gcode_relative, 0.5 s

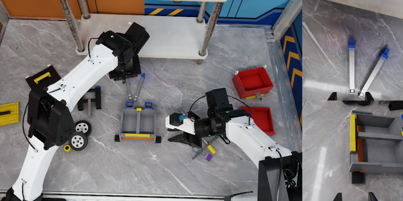R 229 -118 78, -1 80 -60, 100 -1 -2, 31. L 441 42 95, 28 2 -96, 20 -98 4, 32. Camera -43 -40 890, 43 -1 -90, 2 -100 2

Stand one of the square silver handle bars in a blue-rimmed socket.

T1 G91 G1 X0.0 Y0.0 Z0.0 A0.0 B0.0 C0.0 S31.5
T2 G91 G1 X7.8 Y-4.3 Z-9.9 A0.0 B-0.1 C0.0 S32.5
